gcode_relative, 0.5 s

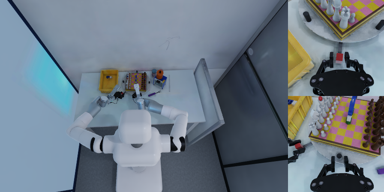R 530 31 80, 76 20 -62, 26 -96 0, 21. L 552 169 37, 64 -51 -57, -62 -78 0, 26. Camera -175 -29 1339, 47 -1 -88, 0 -100 1

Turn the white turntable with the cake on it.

T1 G91 G1 X0.0 Y0.0 Z0.0 A0.0 B0.0 C0.0 S21.4
T2 G91 G1 X-19.2 Y13.0 Z22.0 A-0.2 B-0.1 C0.0 S27.7
